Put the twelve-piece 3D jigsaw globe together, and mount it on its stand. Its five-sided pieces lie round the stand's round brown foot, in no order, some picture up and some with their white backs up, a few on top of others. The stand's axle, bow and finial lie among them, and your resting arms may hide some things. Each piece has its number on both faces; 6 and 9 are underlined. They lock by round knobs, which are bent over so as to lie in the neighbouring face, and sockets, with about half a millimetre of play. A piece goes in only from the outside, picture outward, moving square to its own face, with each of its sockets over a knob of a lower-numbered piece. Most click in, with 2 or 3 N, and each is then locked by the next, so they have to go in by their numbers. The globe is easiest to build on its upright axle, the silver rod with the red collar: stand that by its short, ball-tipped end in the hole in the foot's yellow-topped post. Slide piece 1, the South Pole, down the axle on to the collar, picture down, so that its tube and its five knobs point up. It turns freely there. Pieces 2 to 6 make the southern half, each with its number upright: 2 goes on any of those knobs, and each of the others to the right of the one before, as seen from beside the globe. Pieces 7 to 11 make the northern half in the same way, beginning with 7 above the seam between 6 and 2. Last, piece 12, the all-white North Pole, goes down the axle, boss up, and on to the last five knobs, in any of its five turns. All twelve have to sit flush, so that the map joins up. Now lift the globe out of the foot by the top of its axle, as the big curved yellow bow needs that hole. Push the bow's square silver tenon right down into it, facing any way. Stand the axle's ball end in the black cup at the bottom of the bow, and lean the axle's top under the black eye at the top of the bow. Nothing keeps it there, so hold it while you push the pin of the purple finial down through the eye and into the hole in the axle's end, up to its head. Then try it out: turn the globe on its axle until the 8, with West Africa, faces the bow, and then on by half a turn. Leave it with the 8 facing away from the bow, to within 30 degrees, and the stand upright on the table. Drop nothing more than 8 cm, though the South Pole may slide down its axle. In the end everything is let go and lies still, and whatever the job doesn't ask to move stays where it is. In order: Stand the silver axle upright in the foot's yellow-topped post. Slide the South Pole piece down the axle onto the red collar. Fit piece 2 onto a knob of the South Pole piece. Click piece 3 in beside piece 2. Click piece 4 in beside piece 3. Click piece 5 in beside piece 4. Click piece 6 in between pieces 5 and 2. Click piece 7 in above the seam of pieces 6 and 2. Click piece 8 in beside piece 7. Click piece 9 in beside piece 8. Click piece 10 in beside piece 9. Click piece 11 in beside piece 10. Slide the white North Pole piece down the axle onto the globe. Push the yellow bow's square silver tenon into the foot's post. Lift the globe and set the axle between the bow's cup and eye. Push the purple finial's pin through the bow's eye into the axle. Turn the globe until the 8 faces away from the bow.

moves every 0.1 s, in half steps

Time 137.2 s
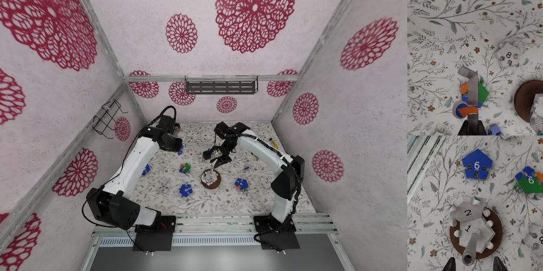C550 R509655326453584472455504589034 L463647349519591536597489478009

R488492490508502500500
R490490490509502502500
R492488491509502502500
R495484493508502500500
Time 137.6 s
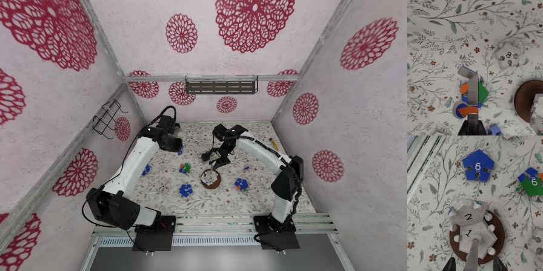C550 R508657325453584472455505589034 L463647349519591536597489478009

R495480495508502500500
R497478494508502500500
R499478496508502500500
R499478496508502500500
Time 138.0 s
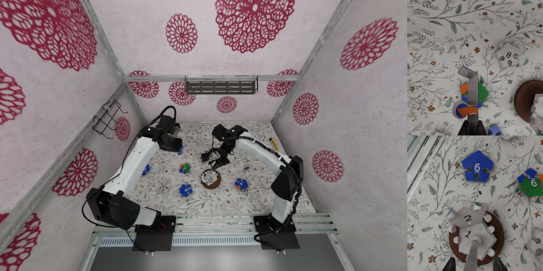C550 R508657325453584472455504589034 L463647349519591536597489478009

R499478496508502500500
R499480496508502500500
R502486498506500501500
R502494502
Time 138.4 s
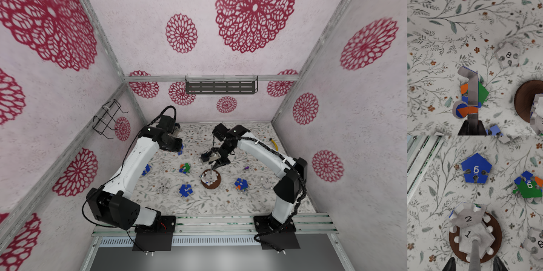C550 R508654324452584475455501589034 L463647349519591536597489478009

hold
R501504504
hold
hold
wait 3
